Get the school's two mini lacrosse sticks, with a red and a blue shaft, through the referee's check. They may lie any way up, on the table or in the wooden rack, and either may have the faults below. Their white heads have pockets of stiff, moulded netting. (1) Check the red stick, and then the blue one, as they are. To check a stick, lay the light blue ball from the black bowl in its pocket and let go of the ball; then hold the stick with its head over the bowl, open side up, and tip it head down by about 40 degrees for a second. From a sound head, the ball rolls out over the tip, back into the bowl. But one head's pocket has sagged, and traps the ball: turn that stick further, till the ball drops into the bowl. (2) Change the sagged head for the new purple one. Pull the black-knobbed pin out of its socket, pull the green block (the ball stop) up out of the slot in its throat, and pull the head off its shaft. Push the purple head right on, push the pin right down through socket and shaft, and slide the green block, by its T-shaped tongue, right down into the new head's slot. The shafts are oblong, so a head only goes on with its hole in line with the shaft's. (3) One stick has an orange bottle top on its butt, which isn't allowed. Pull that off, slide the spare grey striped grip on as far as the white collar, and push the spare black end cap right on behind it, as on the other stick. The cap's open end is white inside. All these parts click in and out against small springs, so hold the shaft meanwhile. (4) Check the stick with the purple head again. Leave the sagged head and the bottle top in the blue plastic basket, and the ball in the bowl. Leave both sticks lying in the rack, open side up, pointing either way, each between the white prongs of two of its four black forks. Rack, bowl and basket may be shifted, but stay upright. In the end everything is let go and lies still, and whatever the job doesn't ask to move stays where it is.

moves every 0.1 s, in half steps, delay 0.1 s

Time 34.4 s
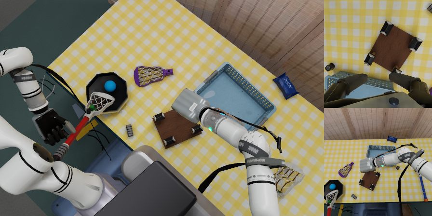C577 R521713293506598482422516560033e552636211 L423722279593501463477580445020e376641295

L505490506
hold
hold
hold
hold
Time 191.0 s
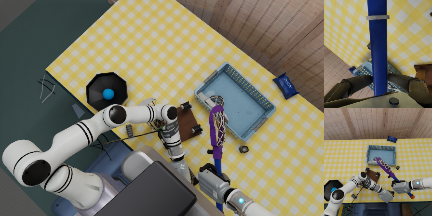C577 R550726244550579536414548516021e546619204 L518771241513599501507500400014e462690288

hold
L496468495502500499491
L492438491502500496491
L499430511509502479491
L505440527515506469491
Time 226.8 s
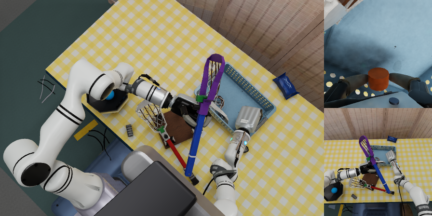C577 R592769301530595503522490597030e545691212 L529694282519440422595531500020e456657304

hold
R498500501499500498516
R498500501499500498516
R498502501501500502514
R497502500501500502506
hold
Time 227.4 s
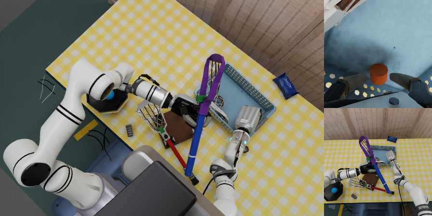C577 R592769301530595503522490597035e545691212 L529694282519440422595531500020e456657304

hold
R503498500
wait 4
R493470504 L490514516509492492490
R484442509499498498500 L480530532521484485490
R488454510 L486526527513488491490
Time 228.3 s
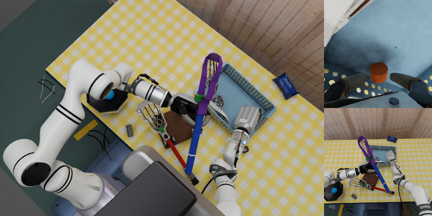C577 R591766301531595502521491597036e547688211 L528695284519444419596527505020e455659304

R480458498501494502500 L487522522509490492490
R466452484497488500500 L484528524515488490490
R466442479499486498500 L482534531515486490490
R465444474499484498500 L482534531517486489490
R461448470497482497500 L479536531517486489490
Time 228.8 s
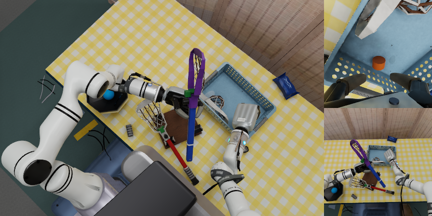C577 R583753300531595505513491599036e557675207 L524702291524454414597516518020e451666307

R461448470497482497500 L479540531515486490490
R478468480499488498500 L487524519509492495490
R473470478497488497500 L487518516508492494490
R460464471496482498500 L484520519514490488490
R450454469496478498500 L480526522515486487490
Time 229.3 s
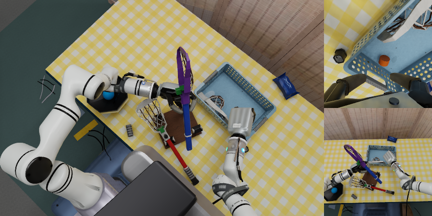C577 R575742294532594508499492600036e562663200 L520709297529464411596505529020e446674308

R473472478497488497500 L488516513509492492490
R468478478499486498505 L488512513508492491490
R453474472497480500505 L485514516512490487490
R443466470497476497505 L480520520514486486490
R465480480499484498500 L488512510508492491490
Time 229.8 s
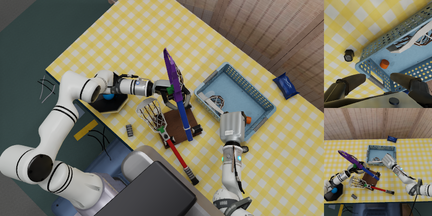C577 R564733288532594511483494598037e565653194 L516713301534472410592491537020e441681307

R462488480497484500505 L495504504
R447486474497478500500
R433482473497474500500
R434488475500474500500
R431492477501474502500
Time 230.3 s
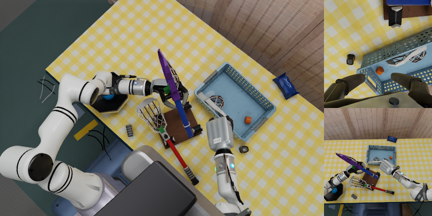C577 R551729282530594516465495594039e566648189 L515714302535473410591488539020e439685306

R430496476498474501500
R429500479498474501505
R429506481501474502505
R428510480503474503500
R454508486500484503500
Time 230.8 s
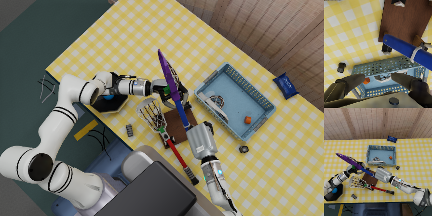C577 R534728277524594523445493583040e566648185 L515714302535472410591488539020e439685306

R455510491501484502500
R440514491503478503500
R426520487503474503500
R457516489501484502500
R454518492503484500505
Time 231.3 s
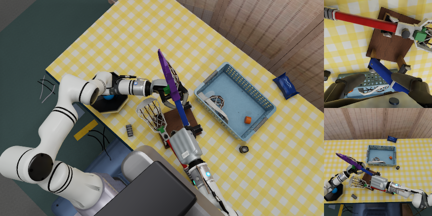C577 R520731275517594529432490573040e567654186 L515714302535472410591488539020e439685306

R442520494504480499505
R425524492503474500500
R454514495503484500500
R455518499503484497505
R440524501503480497505
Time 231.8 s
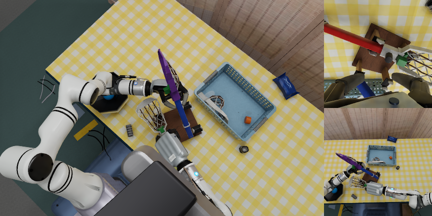C577 R507735274513593534422488561042e566659191 L515714302535472410591488539020e439685306

R426528500506474498500
R429532503505474496500
R430534507505474493500
R431530509505474493500
R435534510504474492500
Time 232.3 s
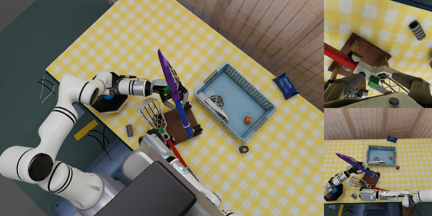C577 R491741275508591541410489543043e561666202 L515714302535472410591488539020e439685306

R435536516504474489500
R439534515504476489500
R440536516504474489500
R442540521502474487500
R446536520504476486500
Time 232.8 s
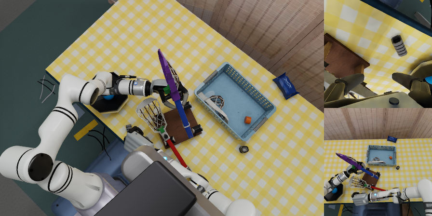C577 R476750280507589545403496523043e552670216 L515714302535472410591488539020e439685306

R453536519504480489500
R460538518502482490500
R468534514504484492500
R472526510503488495500
R484516503500494497500
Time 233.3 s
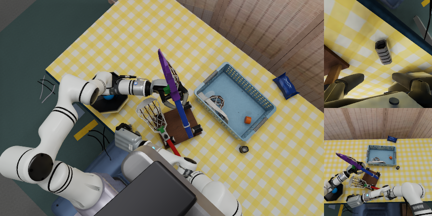C577 R467758285507587548400504508043e539672227 L515714302535472410591488539020e439685306

R493516504
R497520505
R497520505
R494516502500496497500
R497516503
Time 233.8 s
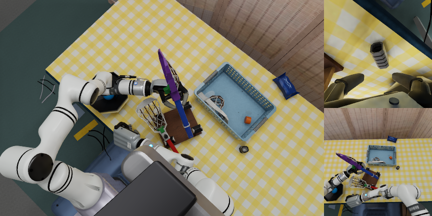C577 R465762287507587548400505506043e535675228 L515714302535472410591488539020e439685306

R497516503
R497516503
R496512501
R497506500
R497504497
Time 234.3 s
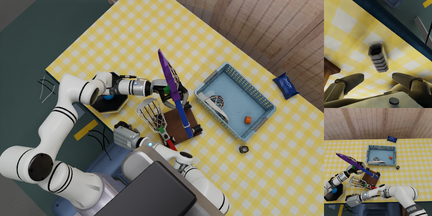C577 R465764288507587548400505505043e533677229 L515714302535472410591488539020e439685306

R497502497
R499502496
R500502497
hold
hold
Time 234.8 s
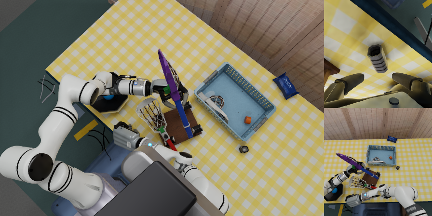C577 R465765288507587548400505505043e532678229 L515714302535472410591488539020e439685306

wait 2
R500518503
R501530504
R498526501500498500500
R497520500
R498518501
R498518501
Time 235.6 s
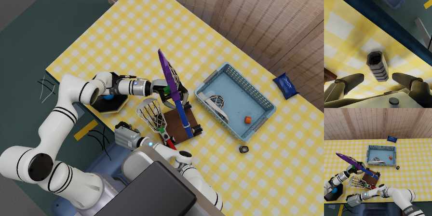C577 R465770289507587548400506504043e529682229 L515714302535472410591488539020e439685306

R498516501500498503500
R497510500
R497510500
R498512501
R500514500
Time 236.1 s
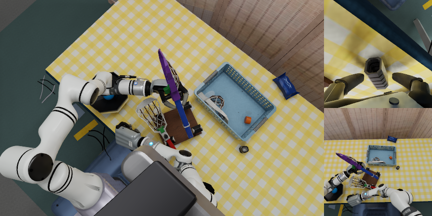C577 R465773289506587548400505504043e526686228 L515714302535472410591488539020e439685306

R499508498500498500460
R499502498500498500460
R498500501500500500478
R497500500500500500480
R497500500500500500480
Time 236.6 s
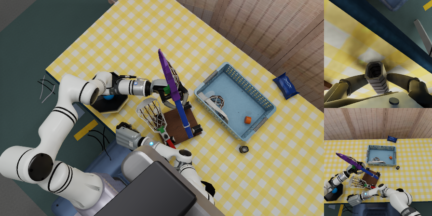C577 R465775289506587548400505503025e526687228 L515714302535472410591488539020e439685306

R500500500500500500480
R500500500
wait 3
R493470501 L479488484496504493490
R488440502 L456476469491508484490
R492448506 L464482476491506487490
R518458490490510495490 L469486479492504488490
R535458467481518490490 L465482477491506487490
R532460476484516493490 L469486479492506488490
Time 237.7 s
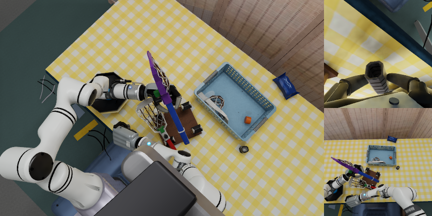C577 R465765287510589544400508506025e532676230 L507710297527464411591480536020e437688306

R539474472482516491490 L487494490498502494490
R551482462477520488490 L497498497
R542486472482514491490
R542490472482516491490
R550490463477520488490
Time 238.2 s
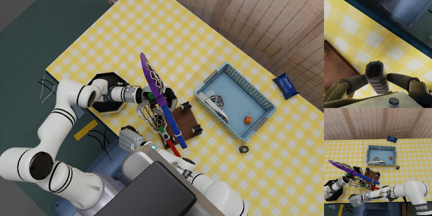C577 R474760279522594526403517518025e542663227 L504709295525461411591478535020e436690305

R538492470482516491490
R541492471484514490490
R550492460477520488490
R539494472482516491490
R538494470484516493490
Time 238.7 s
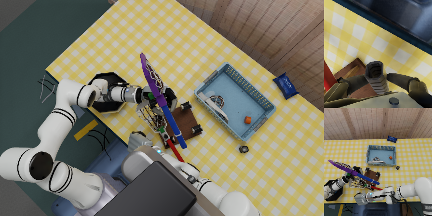C577 R485758270533594505409530528025e547656222 L504708295524461411591478535020e436690305

R549492461478518490490
R541494471484516490490
R541492471485514489490
R549490461480518488490
R542490472485514489490e490462498
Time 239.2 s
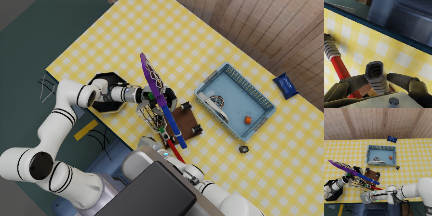C577 R495757261538591484416542534025e546646222 L504708295524461411591477535020e436690305

R542492469484514490490
R550488460480516488490
R544490465482516491490
R542486467482516491490
R549484459479518491490
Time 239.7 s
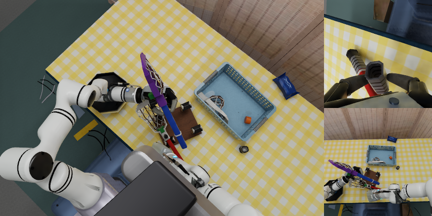C577 R506755252543583464425554537025e548640218 L504708295524461411591477535020e436690305

R546486464482516491490
R544484462482516491490
R549480459481516490490
R550480463482516491490
R549478461482516491490
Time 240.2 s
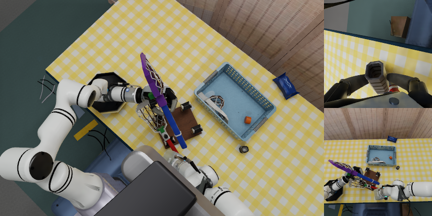C577 R517751241543572445434566536025e551637213 L504708295524461411591477535020e436690305

R552476459481518490490
R552476459481516490490
R552474459482516491490
R552470456482516491490
R552468456482516491490
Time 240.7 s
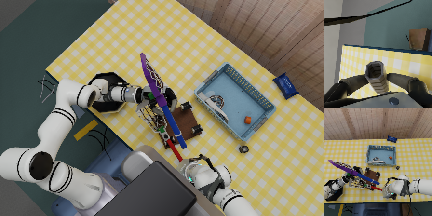C577 R529745230539558428445577532025e552633209 L504708295524461411591477535020e436690305

R532480473488512495490
R534480472488512495490
R543474464484514493490
R555468456481518490490
R553468458481520490490
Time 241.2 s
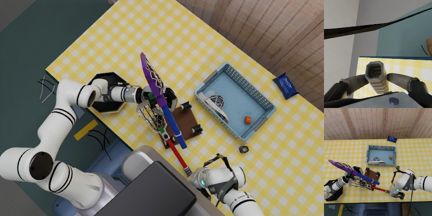C577 R539738221533545417453584527025e553631205 L504708295524461411591477535020e436690305

R555466456479520491490
R549470461482518494490
R547468463481522493490
R550464463479526491490
R539474472484518493490
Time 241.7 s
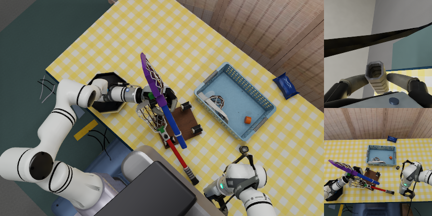C577 R552730211520528406463591519025e554630204 L504708295524461411591477535020e436690305

R531478484485522495490
R528476492483530496490
R513492518489538496490
R488510542496540498490
R471524556503532500490
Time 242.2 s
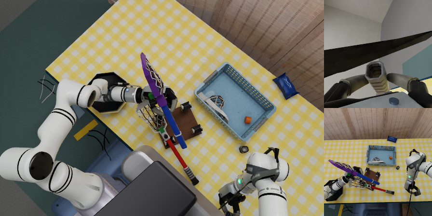C577 R557726211496516401471594517025e554635207 L504708295524461411591477535020e436690305

R468528558507526499490
R467528557508524501490
R467530560511522501490
R465532558511520501490
R464532559511520501490
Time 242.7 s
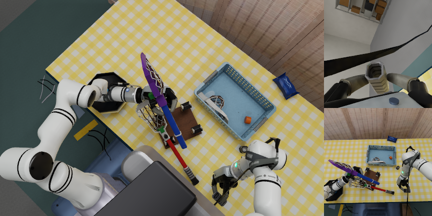C577 R549733225473522406476593529025e553642213 L504708295524461411591477535020e436690305

R476520539508512501490
R476520539510512499490
R470526549510516499490
R463530558511516501490
R476520539508510501490
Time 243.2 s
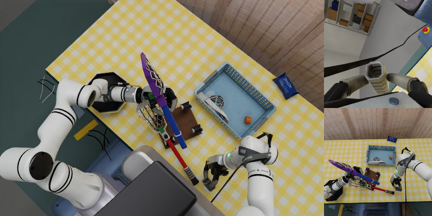C577 R541739237459529413481590539025e552645216 L504708295524461411591477535020e436690305

R476520539508512501490
R469526550510516499490
R461530559513518500490
R477518541508510501490
R479516534506508500490
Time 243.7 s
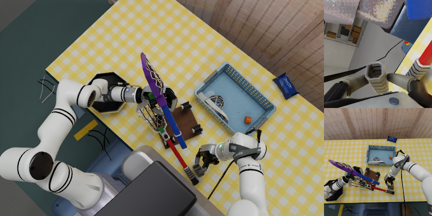C577 R534745248449536422487587548025e550648219 L504708295524461411591477535020e436690305

R478516539507512499490
R476516539508510501490
R482512531507508499490
R488508520504506499490
R493502516
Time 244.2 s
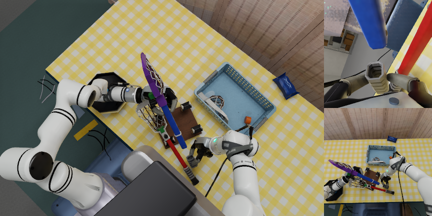C577 R529749256442540429491584554024e548651221 L504708295524461411591477535020e436690305

R493498516501502502490
R491496518
R493496516502502499490
R495496515502502499490
R496498514
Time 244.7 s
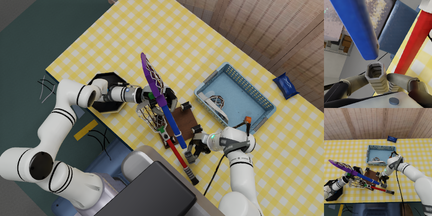C577 R527748260441540430492583555024e546651223 L504708295524461411591477535020e436690305

R496498514503504500490
R493498511
R498498507
hold
hold
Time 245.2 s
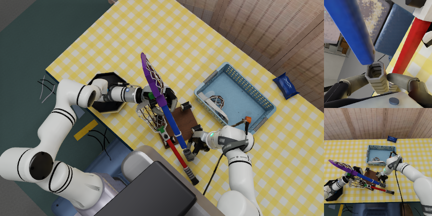C577 R526748262440541431493583556024e545651224 L504708295524461411591477535020e436690305

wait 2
R498492507
R493488511503502500490
R490484513504504499490
R491484511
R495488510
R495490507
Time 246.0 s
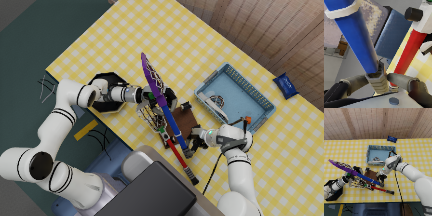C577 R524745265439543433494582558024e545649224 L504708295524461411591477535020e436690305

R495492507
R495490507
R492486512
R490482516
R490480519
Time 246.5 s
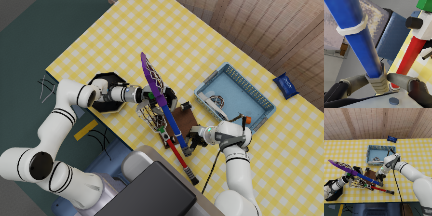C577 R522742267439542433494582557024e543648225 L505708295525461411591477535020e436690305

R488480520
R487480519
R487478519
R489478518
R490480519
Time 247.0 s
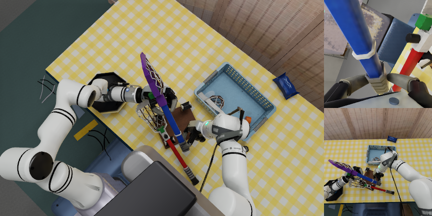C577 R520737271439542433494582557024e540647227 L504708295524461411591477535020e436690305

R487478522
R481474527 L500506497
R476472531505502503490 L500510494
R472470535507502505490 L504514492501504504490
R479478525505502503490 L502510490
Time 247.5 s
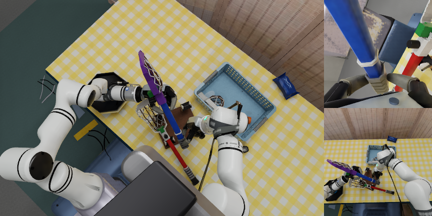C577 R518733274439543433495582557024e536647230 L504708296524460411591477535021e436689305

R498496504 L499500498
hold
R501498504
R501498504
R501500504
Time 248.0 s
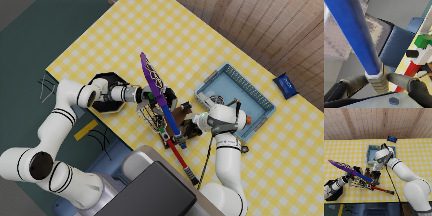C577 R516731276439543433495582557024e535647230 L504708295524461411591477534021e436690305

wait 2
R501500502501500502526
R501500502501500502526
R501500502500500500518
R500500494497500500506 L501498504
R498502494 L501498504
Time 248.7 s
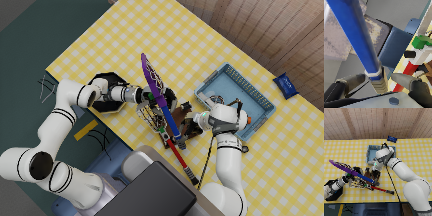C577 R517731277438544435495581559039e535647230 L504709294523461411592478534020e436690305

R499502496
hold
R529502504506504500500 L515502503496496514490
R560502512511510501500 L531506503491494529490
R572498510520522502500 L538504505489494536490
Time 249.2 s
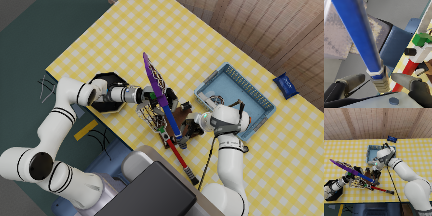C577 R520731277437544436495580560040e538646228 L506709295528460413592485536020e437686306

R564494504525528502500 L538504505490494537490
R561492495528530502500 L538506505491494536490
R561492495528530502500 L538506505490494535490
R568500487525530502500 L539506503490494535490
R571508482524532501500 L539504503490494535490
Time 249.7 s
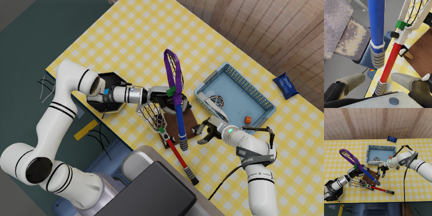C577 R535731277424554463510565575040e553638212 L516712296545463419589518542020e444666310

R544506487514520501500 L523500502495498522490
R540512482510518499500 L517500501497498518490
R547520475510522499500 L521504503494496521490
R562526465509524498500 L527502501494496521490
R560530465506524495505 L525502502495496522490
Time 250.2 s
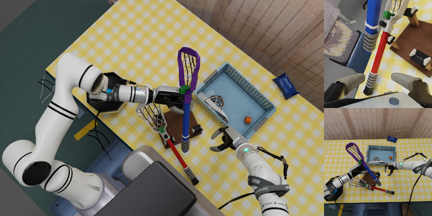C577 R548735271419557485525556579040e560637199 L522713297556468423581539543020e450652307

R558532466505524493505 L525502502494498524490
R558536464505522493500 L525502502494498524490
R561536469508528491500 L530504501495496528490
R562536474510534487500 L534506500494496534490
R537520485505520490500 L524500501498498520490
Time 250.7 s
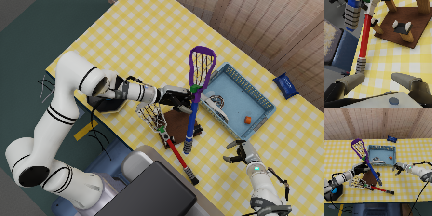C577 R563743263422562507547549573041e562638193 L529715298566476429568561542020e456640300

R533514493505520488500 L523500499498500520490
R541518499510528484500 L529506504492496531490
R545524494510532481500 L538502502494498534490
R541522499511532482500 L538504502496498535490
R537518503511532482500 L535506501496500535490
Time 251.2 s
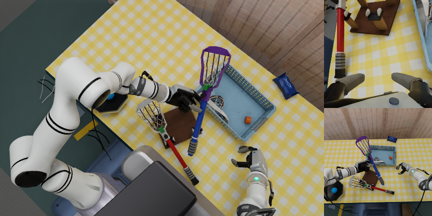C577 R573749261435570530569537563041e559637201 L536716299575486435547579538020e461630291

R535518504510532481500 L536506499499502535490
R532516507512532480500 L520506496503506521490
R532518507512532480500 L504502492507510505490
R532520507512532480500
R532522510513532481500
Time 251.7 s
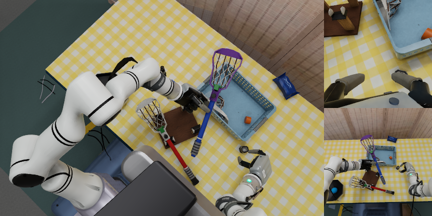C577 R583753262460575553589518542041e554647213 L542717299576499435532588536020e467629282

R529524512511532482500 L501496504
R525528511510528484500 L501496504
R518522511508520488500 L501498504
R508522509503510495500
R504520507
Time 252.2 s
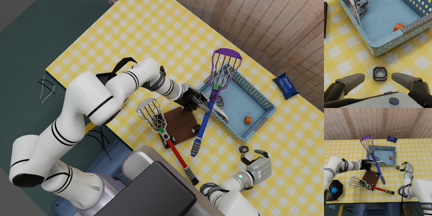C577 R589759265483574565597503522041e549662220 L541717299576499435532588536020e466628282

R501518504502502499500
R500516503
R501516504502504499500
R502514506
R500514506
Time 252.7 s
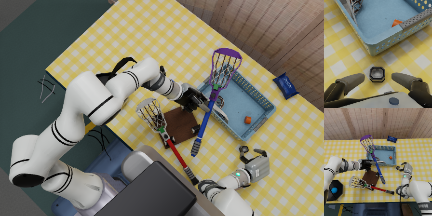C577 R590763266486574566598501520041e548667221 L542717299576499435532587536020e466628283

R500512503
R498506501
hold
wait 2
R500516503500504500500
R498528507
